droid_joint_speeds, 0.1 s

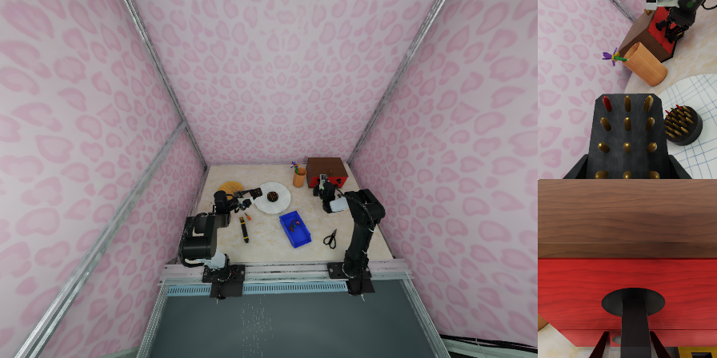R joints 9 115 46 47 9 4, 495 -257 62, 92 -2 -38, -3 -100 0, 26. L joints 1 88 28 49 57 56, 353 172 174, 56 -82 -12, -61 -32 -72, 48. Camera -134 87 887, 64 -1 -77, -2 -100 -1

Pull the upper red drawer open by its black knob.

[-0.04, -0.30, 0.16, -0.38, -0.05, 0.00, 0.71, 0.00, 0.00, 0.00, 0.00, 0.00, 0.00, 0.61]
